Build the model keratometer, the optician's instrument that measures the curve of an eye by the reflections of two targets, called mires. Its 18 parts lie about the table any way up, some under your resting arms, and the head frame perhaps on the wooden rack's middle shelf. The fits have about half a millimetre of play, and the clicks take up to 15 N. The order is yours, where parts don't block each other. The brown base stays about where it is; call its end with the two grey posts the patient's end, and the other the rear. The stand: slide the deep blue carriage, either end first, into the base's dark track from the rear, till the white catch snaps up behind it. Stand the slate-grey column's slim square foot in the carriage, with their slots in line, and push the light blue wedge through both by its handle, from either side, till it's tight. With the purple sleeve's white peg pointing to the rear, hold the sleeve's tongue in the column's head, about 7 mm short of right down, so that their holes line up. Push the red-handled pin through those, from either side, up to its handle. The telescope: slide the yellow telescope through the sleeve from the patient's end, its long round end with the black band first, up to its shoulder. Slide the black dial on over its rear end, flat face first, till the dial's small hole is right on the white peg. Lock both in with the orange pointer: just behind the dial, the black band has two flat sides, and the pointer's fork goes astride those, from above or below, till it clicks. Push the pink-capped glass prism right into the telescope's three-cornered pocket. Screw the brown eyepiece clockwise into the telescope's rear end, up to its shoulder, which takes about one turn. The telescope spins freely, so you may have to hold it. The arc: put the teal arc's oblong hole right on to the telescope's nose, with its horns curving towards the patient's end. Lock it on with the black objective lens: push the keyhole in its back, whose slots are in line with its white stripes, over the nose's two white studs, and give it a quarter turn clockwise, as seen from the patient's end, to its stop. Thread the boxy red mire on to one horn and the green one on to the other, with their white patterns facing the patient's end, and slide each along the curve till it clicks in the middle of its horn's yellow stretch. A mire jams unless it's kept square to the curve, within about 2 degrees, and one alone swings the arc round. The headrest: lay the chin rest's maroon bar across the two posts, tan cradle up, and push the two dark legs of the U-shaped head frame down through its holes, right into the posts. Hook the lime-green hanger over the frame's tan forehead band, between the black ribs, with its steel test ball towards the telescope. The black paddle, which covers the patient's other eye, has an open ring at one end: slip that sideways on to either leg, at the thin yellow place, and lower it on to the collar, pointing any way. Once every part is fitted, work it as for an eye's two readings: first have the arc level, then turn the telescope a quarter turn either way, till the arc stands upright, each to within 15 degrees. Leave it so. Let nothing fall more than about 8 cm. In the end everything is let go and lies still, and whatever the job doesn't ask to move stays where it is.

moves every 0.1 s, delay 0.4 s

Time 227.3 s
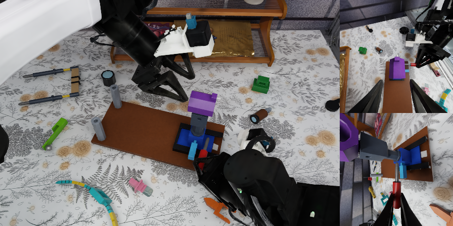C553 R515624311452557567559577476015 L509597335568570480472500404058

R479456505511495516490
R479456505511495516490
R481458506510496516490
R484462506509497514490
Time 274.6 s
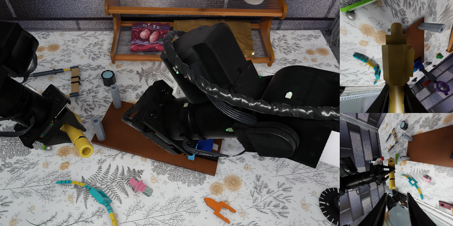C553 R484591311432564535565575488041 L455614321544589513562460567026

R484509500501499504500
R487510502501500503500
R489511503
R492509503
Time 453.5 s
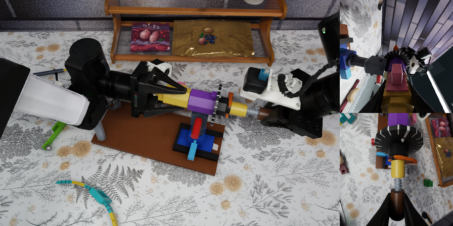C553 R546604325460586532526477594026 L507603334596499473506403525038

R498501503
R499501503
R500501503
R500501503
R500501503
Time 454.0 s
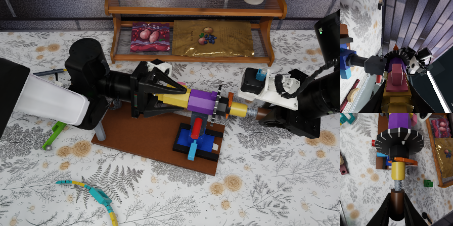C553 R545604325461586532526477594026 L507603334596499473506403525038

R500501502
R500501502
R500501502
R499501501
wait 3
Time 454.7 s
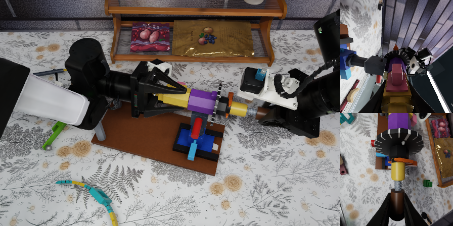C553 R545604325461586533526476594026 L507603334596499473506403525038

hold
hold
hold
hold
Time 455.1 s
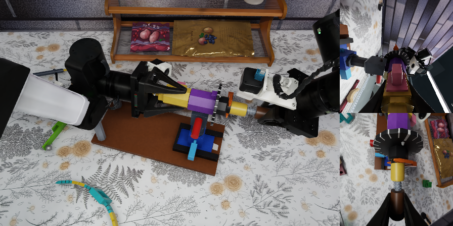C553 R545604326461586534526475593026 L507603334596499473506403525038

hold
R498499500500499501490 L500501500504501499490
R495498501501499502490 L500501500508500497490
R495498501 L500501500516500495490
R495498501 L500501500523500493490
R496497502 L500502501531500491490
R497497502 L500502501535500490490
R498497502 L500502502538499489490
R498498502 L501502502539499488490
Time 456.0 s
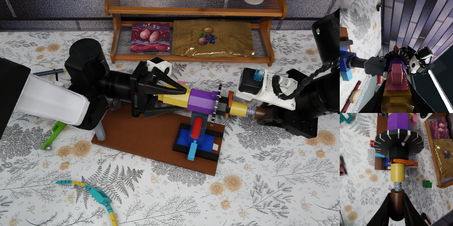C553 R544604326461586534525475593026 L507603334596499473504402518038

R498498502 L501502502540499488490
R498498502 L501502502541499488490
R498498502 L501502503542499488490
R499498502 L501502503542499488490
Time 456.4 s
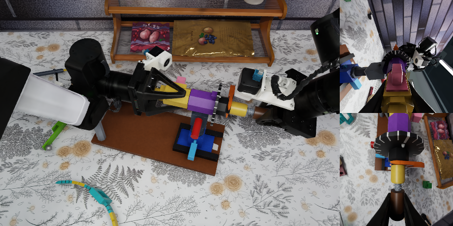C553 R544604326460585534525475593026 L507603334596499473495401487038

R499498502 L501502503541499488490
R499498501 L501501504541499488490
R499498501 L501501504541499488490
R500498502 L501500504541499488490
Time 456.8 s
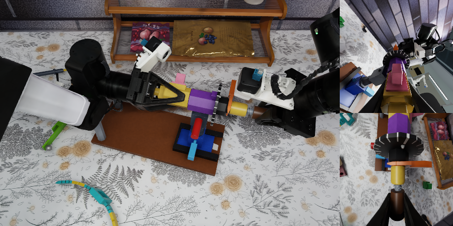C553 R543604326459585533525475594026 L507604334596499473485414452038

R500498502 L501500504541499488490
R500498502 L501500505541499488490
R500498502 L501500505541499488490
R500498502 L501499505541500488490
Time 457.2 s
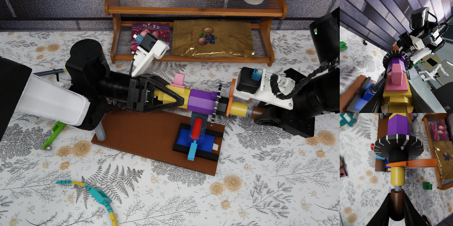C553 R543604326459585533525475594026 L507604334596499473478435427038

R500498502 L502499505541500488490
R500498502 L501498505541500488490
R500498501 L501498505541500488490
L501498505541500488490
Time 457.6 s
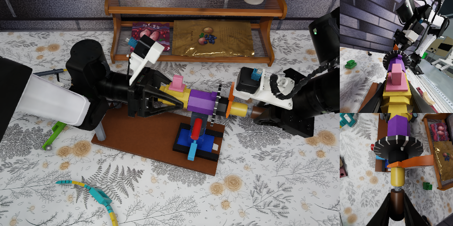C553 R543604326459585533525475594026 L507604334596499473474474407038

L501498505541500488490
L501497504541500488490
R501499501 L501497504541500488490
L501497504541500488490
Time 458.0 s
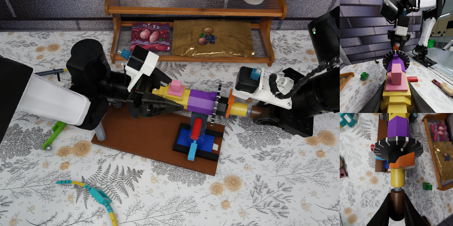C553 R542604326459585533525475594026 L508604335596499473473513404038

R500499501 L501497504541500488490
L501497503541500488490
L500497503541500488490
L500497503541500488490
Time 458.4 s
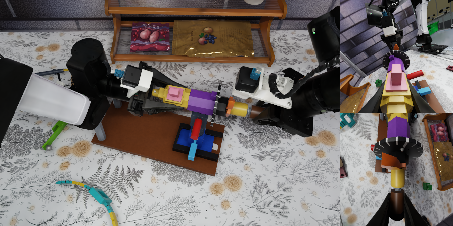C553 R542604326459585533525475594026 L508604335596499473477550417038

L500497502541500488490
R499500501 L500497502541501488490
L500497502541501488490
L500497501541501488490
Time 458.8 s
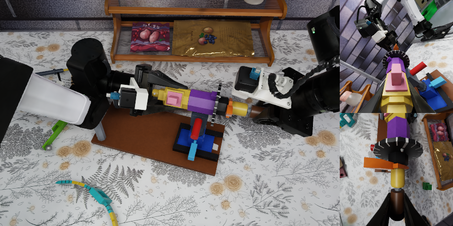C553 R542604326459585534525475594026 L508604335596499474485580441038

L500497501541501488490
L500497501541501488490
L500497501539501489490
L500497501536501490490
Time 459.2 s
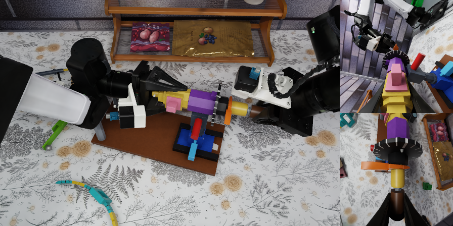C553 R542604326459585534525475594026 L508604336597498474495597475038

R499500501 L500497501530501492490
L500498500524501494490
L500498500515501496490
L499498500508501498490
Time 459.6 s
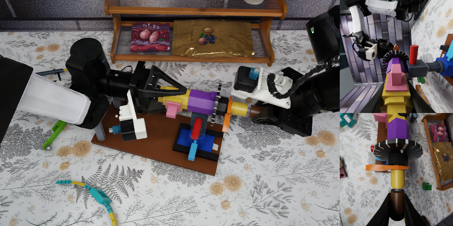C553 R542604326459585534525475594026 L508603336597498474504600508038

L499498500503502500490
hold
hold
L499498500
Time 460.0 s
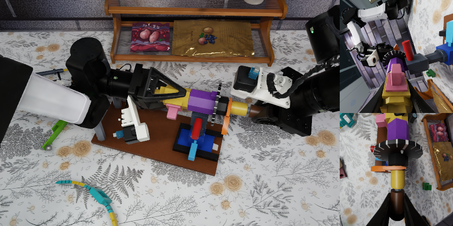C553 R542604326459585534525475594026 L508603336597498474511593535038

L499498499
L499498499
L499498498
L499498498
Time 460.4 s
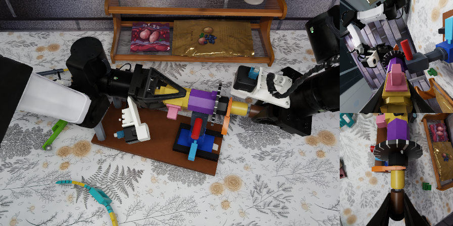C553 R542604326459585534525475593026 L508603336597498474512591539038

L499498498
L499498498
L499498498
L499499498
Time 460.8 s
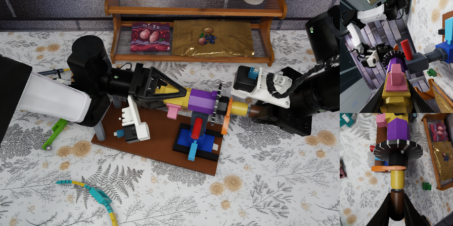C553 R542604326459585534525475593026 L508603336596499473511592537038

L500499498
hold
hold
hold
